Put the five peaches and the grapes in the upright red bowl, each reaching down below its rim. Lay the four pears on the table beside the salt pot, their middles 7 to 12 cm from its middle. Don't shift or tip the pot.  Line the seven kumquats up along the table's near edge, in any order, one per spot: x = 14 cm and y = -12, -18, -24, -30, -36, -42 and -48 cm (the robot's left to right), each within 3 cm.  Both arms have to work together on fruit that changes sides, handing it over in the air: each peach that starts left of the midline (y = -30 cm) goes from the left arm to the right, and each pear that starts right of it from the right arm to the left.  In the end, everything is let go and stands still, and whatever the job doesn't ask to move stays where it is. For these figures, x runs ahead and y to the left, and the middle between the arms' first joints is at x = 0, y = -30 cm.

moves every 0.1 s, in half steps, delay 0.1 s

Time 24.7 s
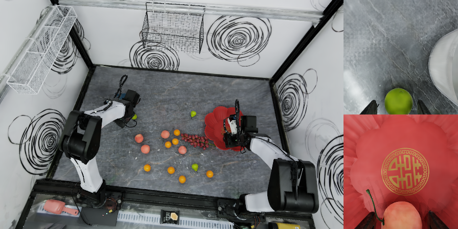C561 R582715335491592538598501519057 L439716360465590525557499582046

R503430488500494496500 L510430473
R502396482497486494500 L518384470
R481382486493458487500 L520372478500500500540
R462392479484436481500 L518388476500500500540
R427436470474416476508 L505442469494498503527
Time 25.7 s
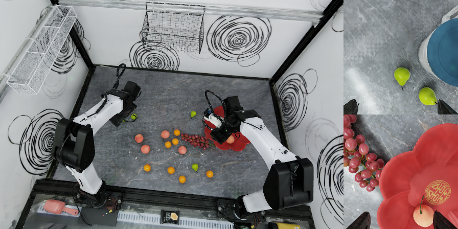C561 R559696335488598516561495579071 L442698357465591524557500582090

R408492476473414468509 L501492490
R413496473475426470506 L501492492
R443506473482452477509 L499496494
R468512473486474481506 L498500496
R494524476491488487506 L498504496
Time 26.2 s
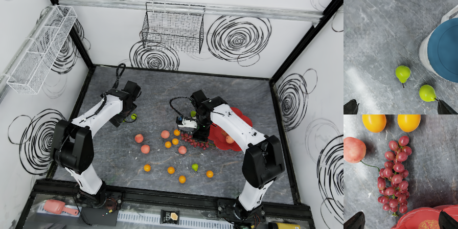C561 R538697335496600502517499599084 L442696356465590524557500582090

R505532486493494489500 L500504496
R509536491495498490500 L500504496
R509542489495498492500 L500504498
R509530489495498492500
R507516489495498492500
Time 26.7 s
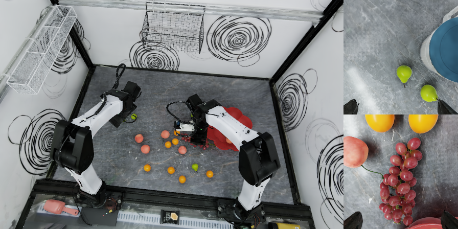C561 R538703333499600499514501599088 L442696356465590524557500582090

R505506492497498494500
R507504489495498492500
R509502487495498492500
R509502485495498492500
R507502487495498492500
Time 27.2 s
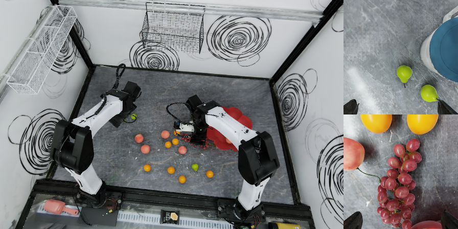C561 R538704334499600500514500599088 L442696356465591524557500582090

R505502490496498494500
R503502490
R501500494
hold
hold
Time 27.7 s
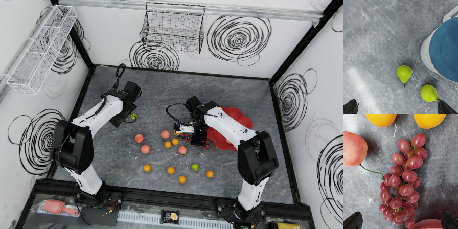C561 R538705332502600498513502599088 L442696356465591524557500582090

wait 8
R498522502
R498546502
R500568500
R500582498
R498566502
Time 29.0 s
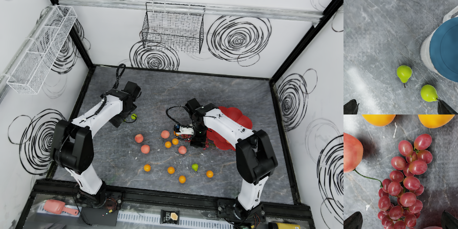C561 R539710332502600497513502599088 L442696356465590524557500582090

R495544506
R495524508504500504460
R497514506504500504460
R500512500502500502460
R502510498500500500479
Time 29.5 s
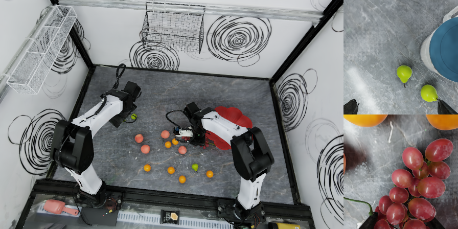C561 R538716332502600498513501599048 L442696356465590524557500582090

R502510496500502500484 L516500495496512498500
R502510496500502500484 L531500489494524497500
R495504492500502500484 L574498478488550495496
R489500487 L610496467483574491500
R482482481 L643490456481590486491
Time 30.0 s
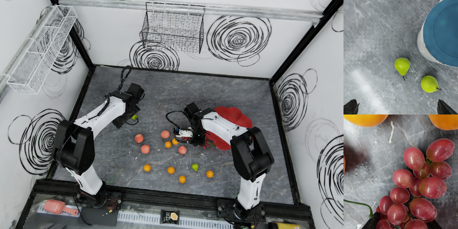C561 R538717332502600499513501599046 L448697354467591525568504574088

R476466474 L656486451481598484494
R475430470498510502490 L660486448479600484491
R479396470498516504490 L662484450478600482494
R522376500501532506490 L661482456480588482491
R563374529504542506490 L655490461481578486494
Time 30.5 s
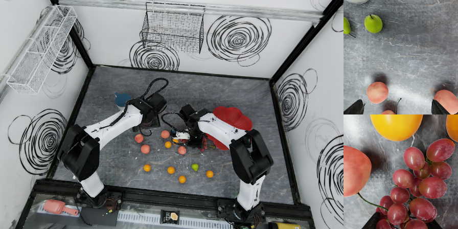C561 R535712328504600497515502599045 L478696343489596527598505521075

R609402549502546504490 L620510468483552491491
R644430560498548500490 L586520475487530493494
R652444565498546500490 L545530488492512495494
R648446568500540502490 L524534502496504494500
R636462567500530500490 L519536510497502492500
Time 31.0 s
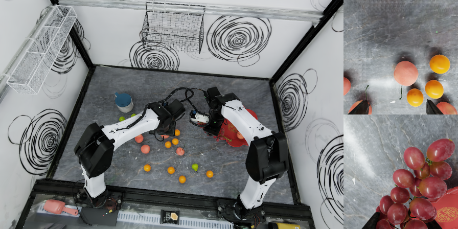C561 R558698340501600499544500590045 L496699337498598521600504493064

R628480561496524500490 L517542511497502492500
R596502544494512501490 L515534507497502492500
R569514530496504500490 L513522507497502492500
R535520511 L513510507497502492500
R513520507 L511506507497502494500
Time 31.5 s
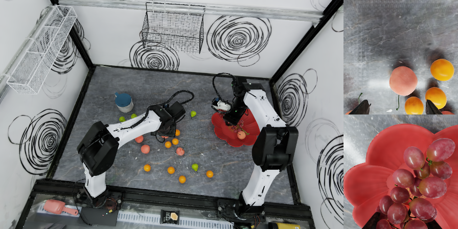C561 R580698351501600497558502581045 L497704338498598521600503492064

R504512506 L508506505497500494500
R504506504 L508506505497500494500
R504500504 L508506503
R504498502 L506504503
R504498500 L504502502
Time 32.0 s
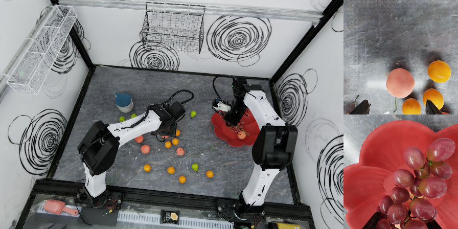C561 R580700352501600498557501582045 L498705338500598521600501492064

R504498500
hold
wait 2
R510498505500496500490 L500520504
R523498510500490500490 L501544506
R542500519500482500490 L501564508
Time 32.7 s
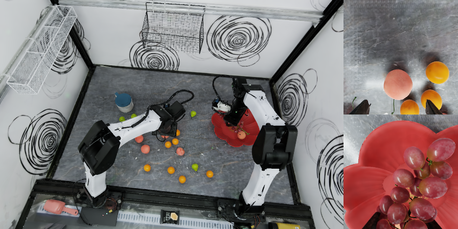C561 R580700352501600498555502583045 L499706339502598521600500492064

R558502523500478500490 L499576506
R558510523502476500490 L501558506
R550518518500476500490 L503538506
R531530511500480500490 L504518506504502498460
R517536513502486500490 L502508504502502498460
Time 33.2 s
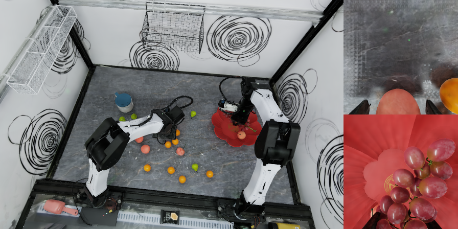C561 R590704355500600496546503589045 L498717340501598520600501492055

R507536511504492500490 L500508500500500500476
R504540506 L496508496498500502482
R504534502 L496492494500500502483
R504526502 L495474492500502500483
R504514502502500500526 L499436486509518489490
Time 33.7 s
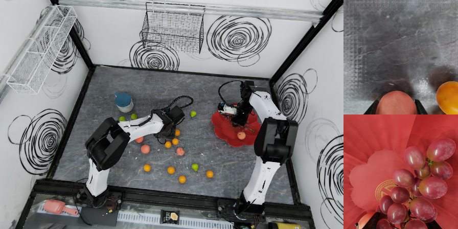C561 R591710356500600497541502591045 L499717341502598521600500492040

R504512502502500500526 L502400480520536478490
R504510498500500500520 L514382471535558461490
R504508498 L532380473546574446490
R504490496 L546410476551586437490
R503474494 L556434479555592435490
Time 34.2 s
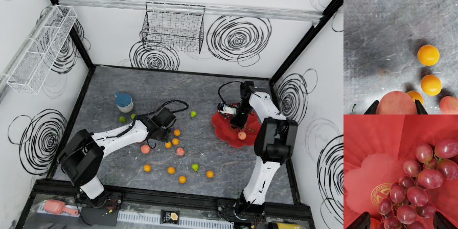C561 R591711357501600499541501591070 L497704334524593529593487465039

R503438494500510500500 L565442482559594433490
R504404498502520500500 L575434480564598428490
R512390503506548499500 L581418481568600422490
R518390500508574501500 L580406477571602418490
R530420499508596501500 L576400473571602416490
